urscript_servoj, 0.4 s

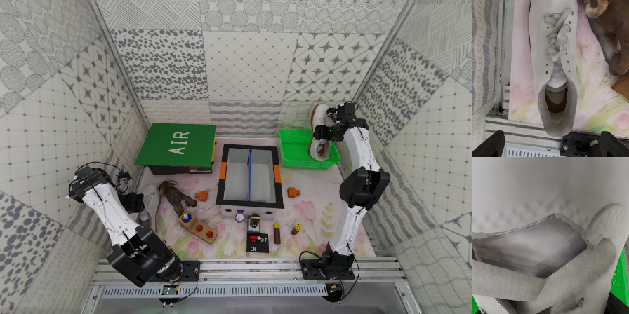R joints -9 123 128 -58 -6 -5, 546 -373 229, 61 2 -79, -3 -100 -4, 76. L joints 47 74 76 -82 6 38, 173 460 200, 18 2 -98, 14 -99 0, 85. Camera -132 80 886, 63 -2 -77, -1 -100 2
servoj([-0.1508, 2.1429, 2.2410, -1.0165, -0.1109, -0.0799]) # right
rq_move(41) # right
servoj([0.8159, 1.2964, 1.3247, -1.4396, 0.1102, 0.6589]) # left
rq_move(16) # left

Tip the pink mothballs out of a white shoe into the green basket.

servoj([-0.1230, 2.1059, 2.0017, -0.4999, -0.1219, -0.0393]) # right
rq_move(155) # right
rq_move(15) # left
